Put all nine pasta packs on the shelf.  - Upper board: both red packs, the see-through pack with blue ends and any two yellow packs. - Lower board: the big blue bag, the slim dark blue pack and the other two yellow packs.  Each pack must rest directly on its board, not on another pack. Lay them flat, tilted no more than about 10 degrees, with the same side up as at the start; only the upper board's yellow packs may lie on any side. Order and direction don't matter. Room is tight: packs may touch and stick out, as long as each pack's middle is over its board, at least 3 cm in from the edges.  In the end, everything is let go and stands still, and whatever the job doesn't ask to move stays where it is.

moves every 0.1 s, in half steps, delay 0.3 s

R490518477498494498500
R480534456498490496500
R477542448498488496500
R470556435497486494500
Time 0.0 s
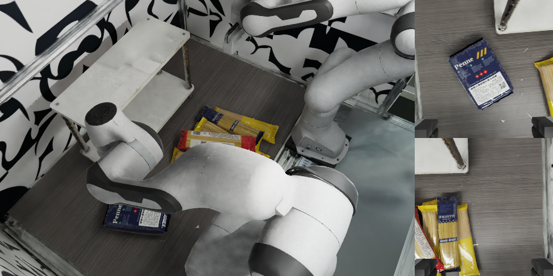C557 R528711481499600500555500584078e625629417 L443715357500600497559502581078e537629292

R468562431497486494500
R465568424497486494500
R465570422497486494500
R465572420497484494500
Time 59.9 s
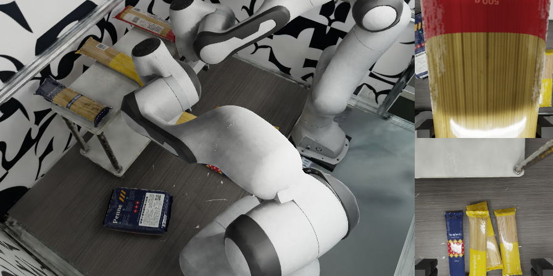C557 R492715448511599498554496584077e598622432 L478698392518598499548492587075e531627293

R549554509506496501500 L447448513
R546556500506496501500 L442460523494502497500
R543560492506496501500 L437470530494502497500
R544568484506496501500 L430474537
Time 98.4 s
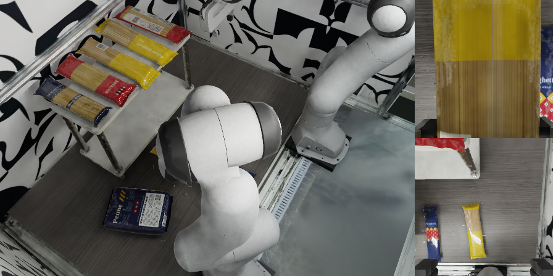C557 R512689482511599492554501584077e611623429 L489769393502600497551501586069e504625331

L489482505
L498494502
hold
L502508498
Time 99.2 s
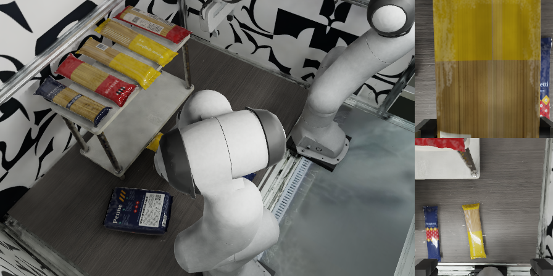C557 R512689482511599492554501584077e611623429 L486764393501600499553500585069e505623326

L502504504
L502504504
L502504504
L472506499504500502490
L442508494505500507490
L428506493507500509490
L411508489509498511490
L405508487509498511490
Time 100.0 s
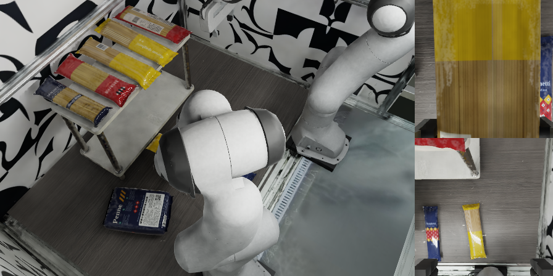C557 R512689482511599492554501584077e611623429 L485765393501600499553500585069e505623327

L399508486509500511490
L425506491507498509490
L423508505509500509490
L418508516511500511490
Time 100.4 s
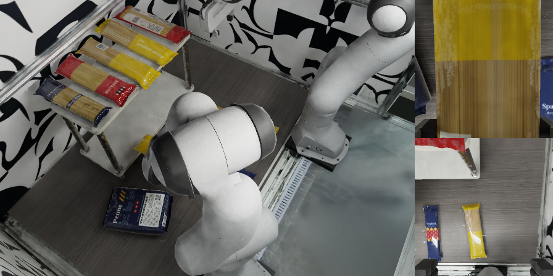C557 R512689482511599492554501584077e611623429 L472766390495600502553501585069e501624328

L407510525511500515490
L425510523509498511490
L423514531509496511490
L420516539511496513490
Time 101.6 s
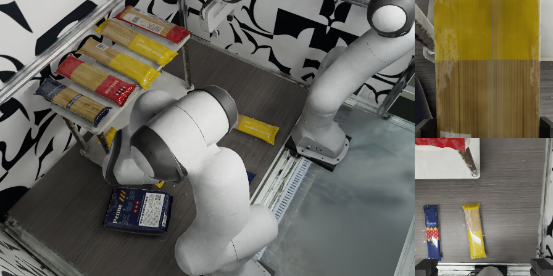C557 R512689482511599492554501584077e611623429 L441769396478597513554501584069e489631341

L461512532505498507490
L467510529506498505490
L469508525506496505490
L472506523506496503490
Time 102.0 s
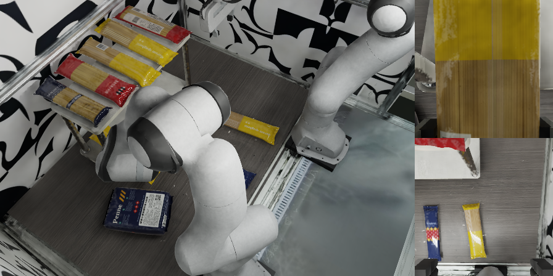C557 R512689482511599492554501584077e611623429 L433771401475596515554501584069e486634347

L472506521506496503490
L476504518506496503490
L483504514506496503490
L487506513506496501490
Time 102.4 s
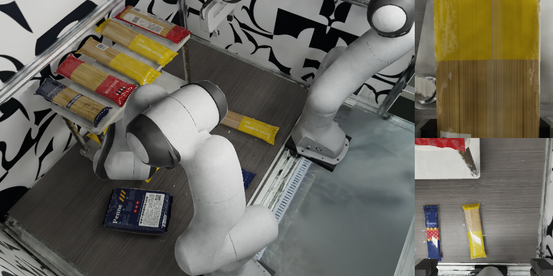C557 R512689482511599492554501584077e611623429 L430772403473595516554501584069e485636350

L489506509506496501506
L491506509506496501500
L491506509506496501509
L489506509504496500500
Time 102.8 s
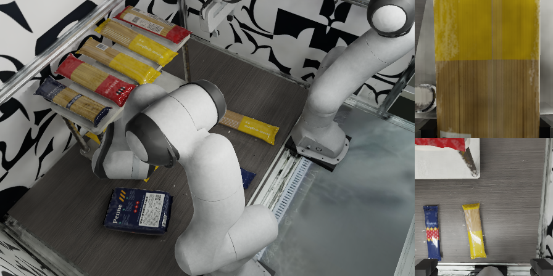C557 R512689482511599492554501584077e611623429 L428773404473595516554501584069e484637351

L489504507504496500514
L489504509504496500500
L489502507504496500496
L494506503504496500492
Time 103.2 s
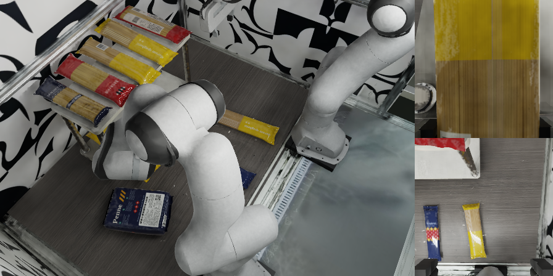C557 R512689482511599492554501584077e611623429 L429774404473595516555501584071e484638352

L496508500
L496508500
L496510500
L498510498
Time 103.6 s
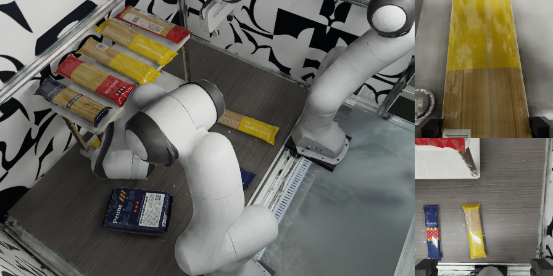C557 R512689482511599492554501584077e611623429 L428773405472595517555501584069e484638352

L498510498
L500510498
L500508498
L500508498
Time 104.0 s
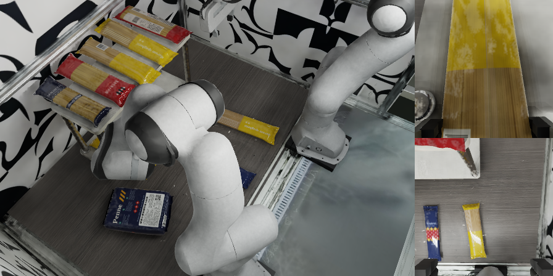C557 R512689482511599492554501584077e611623429 L427773405472594519554499584069e483638352

L500508498
L500508498
L500508498
L502506498
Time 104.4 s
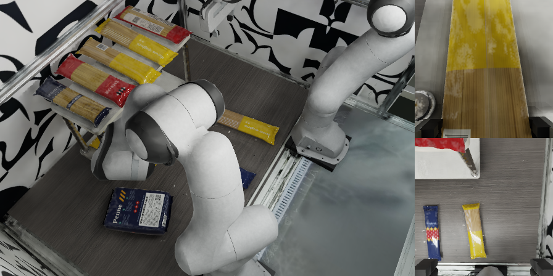C557 R512689482511599492554501584077e611623429 L427773405472594519553499585069e483639353

L502506498
L502506498
L502506498
L502506498
L502506498
L502506498
L502506498
L502506498498500500509
L502506498498500500509
L502504498498500500506
L500496504
L499490506
L499488506
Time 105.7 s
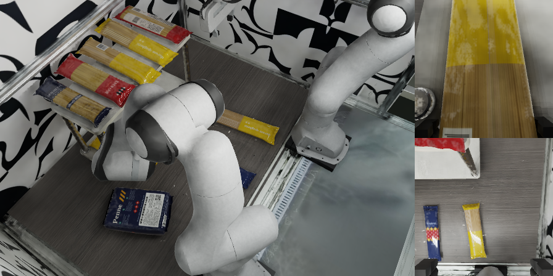C557 R512689482511599492554501584077e611623429 L427775404472595517553500585077e483639354

L506458501
L515428495
L544412498498500498500
L574404499496500496500
L604424506495498491500
L618448509493498489500
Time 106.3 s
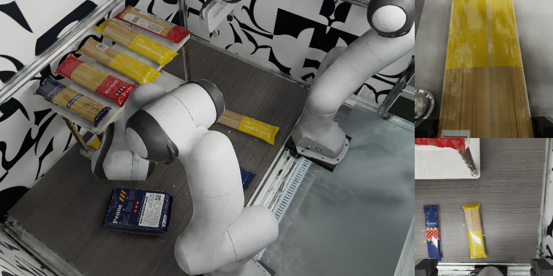C557 R512689482511599492554501584077e611623429 L427773405472594518553500585077e484638353

L621472512491496489500
L594484505493498491500
L588488506493498491500
L588490506493496491500
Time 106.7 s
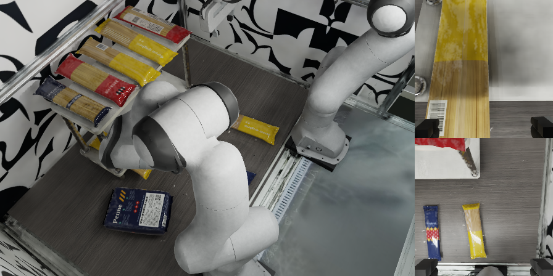C557 R512689482511599492554501584077e611623429 L438765409474595517552499585077e490632345

L595488511491496491500
L580484506493496493500
L584484508493498493500
L583482510493496493500
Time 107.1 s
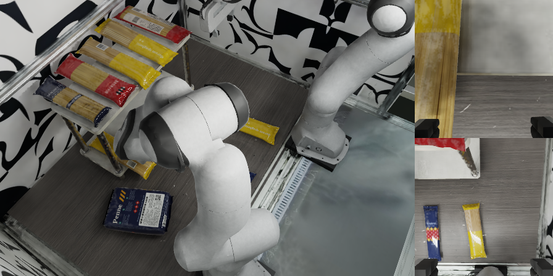C557 R512689482511599492554501584077e611623429 L450766413478596514551499586077e494631345

L591484515491496491500
L573482509493498493500
L575482513493498493500
L577482517492498495500
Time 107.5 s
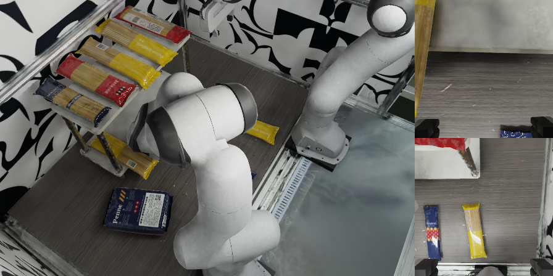C557 R512689482511599492554501584077e611623429 L462767417481598511550500587077e497631346

L584484522491496493500
L571482519492498495500
L572484521492498495500
L574488521493498493500
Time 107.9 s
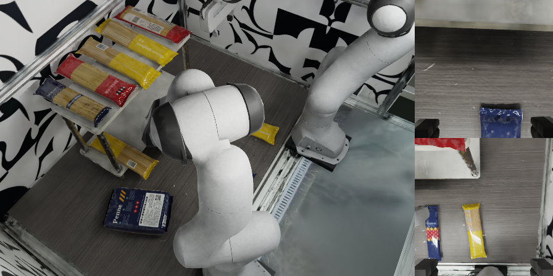C557 R512689482511599492554501584077e611623429 L473767421485598508548500587077e500631347

L582492524493496493500
L566492520493498493500
L570496523493498493500
L572498525493498493500
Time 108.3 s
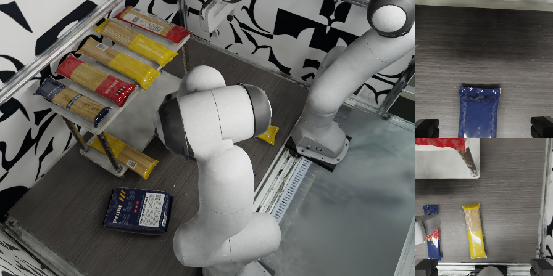C557 R512689482511599492554501584077e611623429 L485767425488599506547500588077e503631348

L582500530493498493500
L568498525493498493500
L572500527493498493500
L574500527493498491500
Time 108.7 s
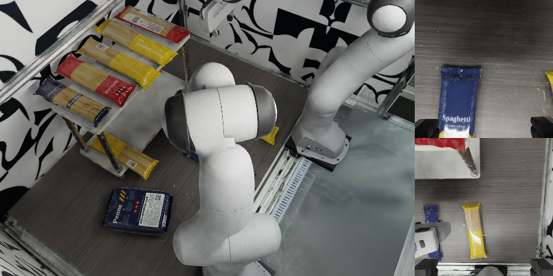C557 R512689482511599492554501584077e611623429 L496767428492600504546500589077e505632349

L581500532493498491500
L566498524495500493500
L570498527495500493500
L574498527493498491500
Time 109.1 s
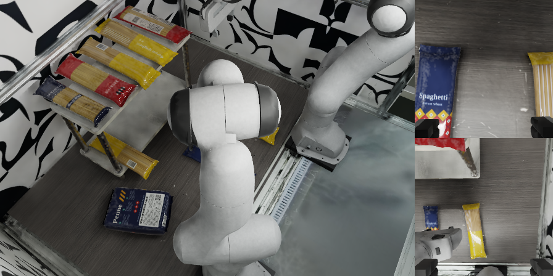C557 R512689482511599492554501584077e611623429 L507768432496600502545500589077e507633353

L583496532493498491500
L566496526493500493500
L570496529495500493500
L574496529495498491500
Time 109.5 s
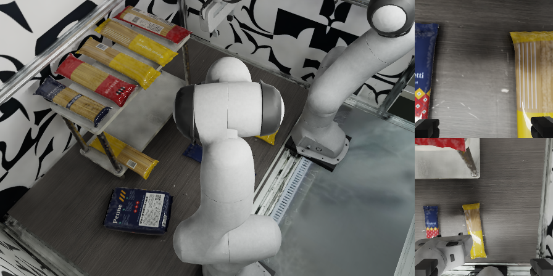C557 R512689482511599492554501584077e611623429 L518769436500600501544499590077e510635356

L577496532493498489500
L566496526495498491500
L560496526495500493500
L550494523494500495500
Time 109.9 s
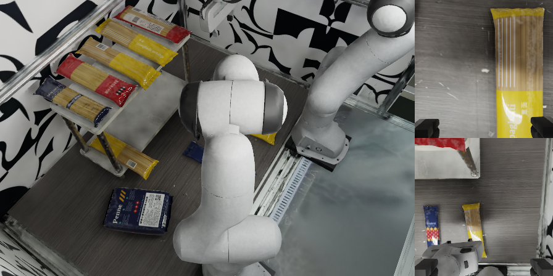C557 R512689482511599492554501584077e611623429 L529770441504600500543498590077e512638359

L544492520494500495500
L540490518494500495500
L533490515496500496500
L527490513
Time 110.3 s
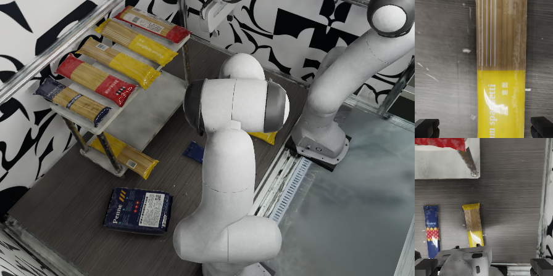C557 R512689482511599492554501584077e611623429 L538771444508600499542498591077e514641363

L523488510496500496500
L521488508
L519486508
L519486508
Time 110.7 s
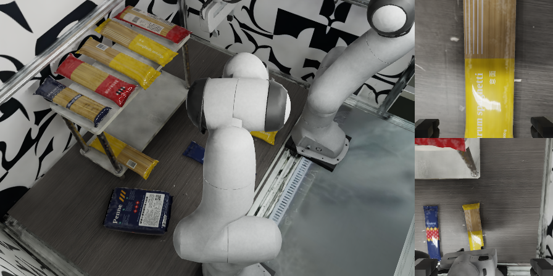C557 R512689482511599492554501584077e611623429 L543772446509600498542498591077e515642365

L516486506
L510486505
L506486503
L502484500
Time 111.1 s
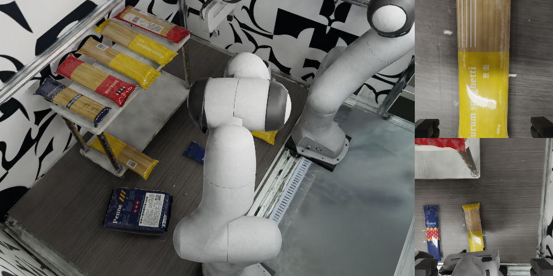C557 R512689482511599492554501584077e611623429 L546772447511599498542497591077e515643366

L500484500
L500484500
L500484500
L498486500
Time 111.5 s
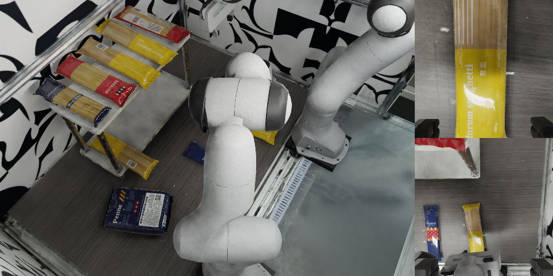C557 R512689482511599492554501584077e611623429 L547772448511599498542497591077e516644366

L496488498
L494492495
L494494495
L494494495
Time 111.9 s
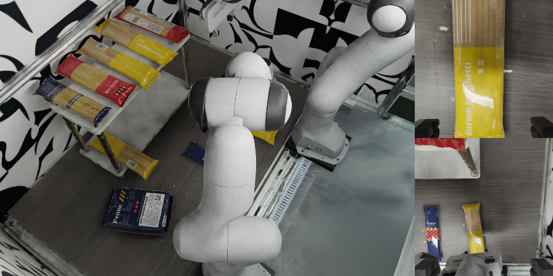C557 R512689482511599492554501584077e611623429 L548771448511599497542498591077e516644366

L497496494
L499498494
L499500494
L499502494
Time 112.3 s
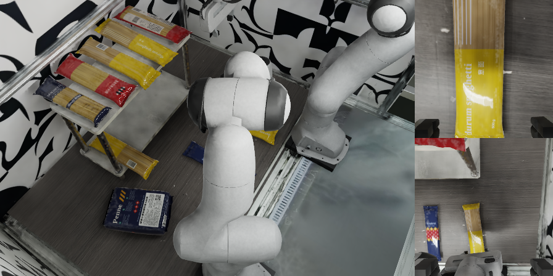C557 R512689482511599492554501584077e611623429 L547770448511599497542498591077e515643366

L498502496
hold
hold
hold
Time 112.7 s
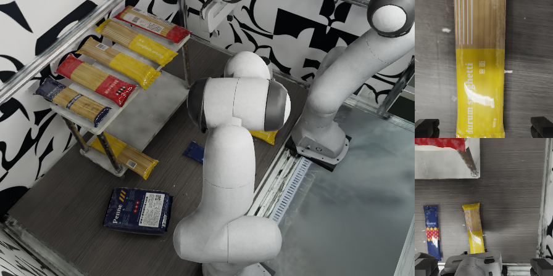C557 R512689482511599492554501584077e611623429 L547770448511599496542499591077e515643365

hold
L498518502502502504500
L498534500503502510500
L498558500506502517500
L502578504510500521500
L507572507508498517500
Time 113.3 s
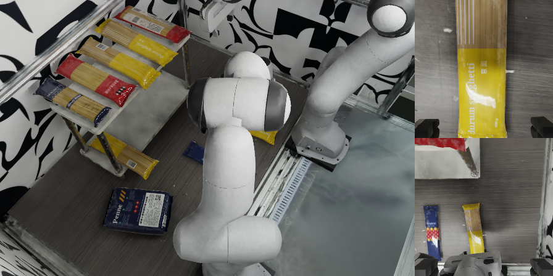C557 R512689482511599492554501584077e611623429 L547770447510599496543499590077e515643365

L509572509507498511500
L507566515506496505500
L502550518506496503500
L500544520506496503500
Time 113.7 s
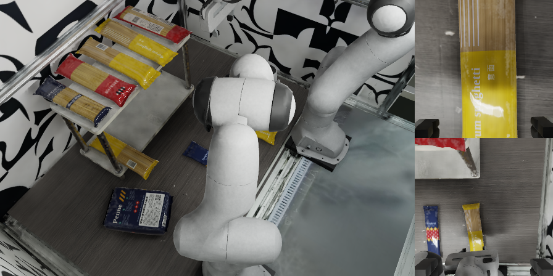C557 R512689482511599492554501584077e611623429 L546777445502600498544501590077e518645367

L502538522504496502500
L506536523
L508534523
L508534525
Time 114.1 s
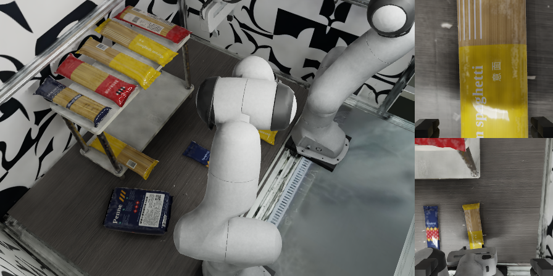C557 R512689482511599492554501584077e611623429 L546782445501600498544501590077e520648370

L508534525506498503500
L506534525506498503500
L506534523506498503500
L506536521
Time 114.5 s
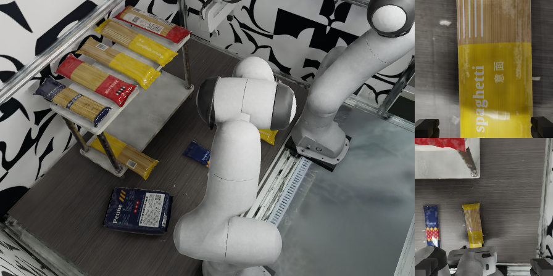C557 R512689482511599492554501584077e611623429 L546784444501600498544501590077e520649371

L506538521
L506540521
L504544520
L504540518
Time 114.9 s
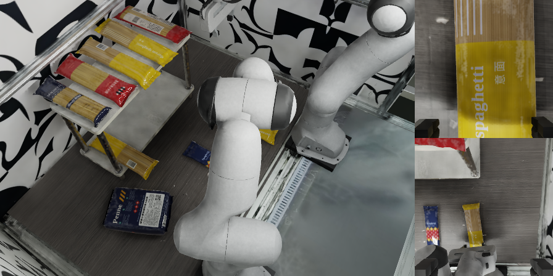C557 R512689482511599492554501584077e611623429 L546786444501600499544501590077e520650371

L504538518
L502536516
L504534517
L504534517
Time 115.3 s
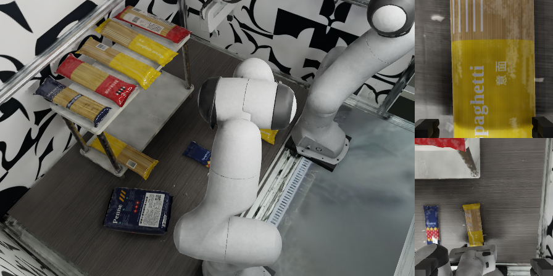C557 R512689482511599492554501584077e611623429 L546787445501600499544500590077e521651372

L504534517
L503534514
L501530508
L500518504
L499500506
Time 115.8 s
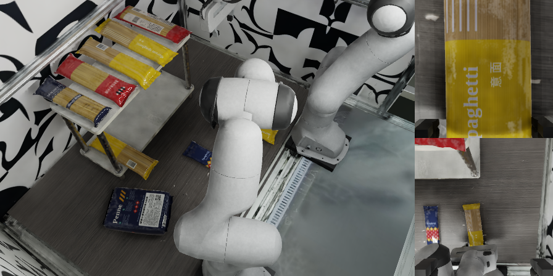C557 R512689482511599492554501584077e611623429 L547789446500600501544499590077e522652373

L500498504
L500498504
L500498504
L500498504
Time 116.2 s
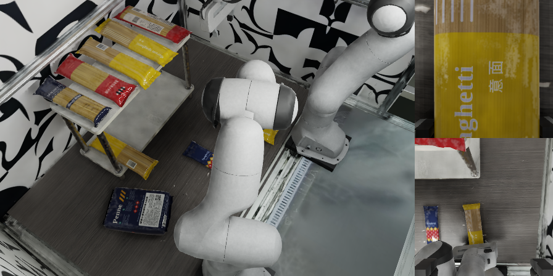C557 R512689482511599492554501584077e611623429 L547792446499600500543500590076e523654375

L500498504
L500498504
L500498504
L500498504
L500498504
L500498504500500500460
L500498504500500500460
L500498504500500500460
L500498504500500500460
L500498502500500500460
L498468502
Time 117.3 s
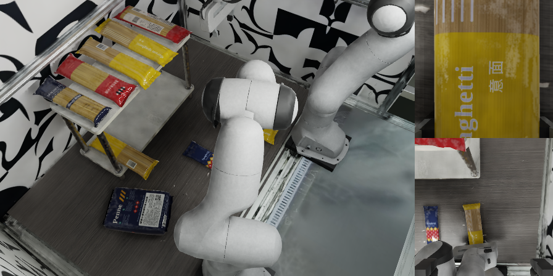C557 R512689482511599492554501584077e611623429 L547792447499600501543500590068e523654375

L498440502
L474418479
L450398455500502500490
L430394433
L416396412498506502490
L413402401498508502490
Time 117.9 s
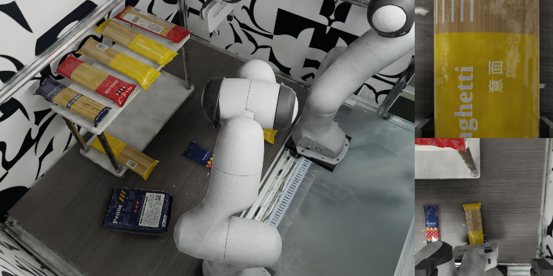C557 R512689482511599492554501584077e611623429 L546790447500600501543499590068e522653374

L434416415498508500490
L438420416500508500490
L438424416502508498490
L432424411502508498490
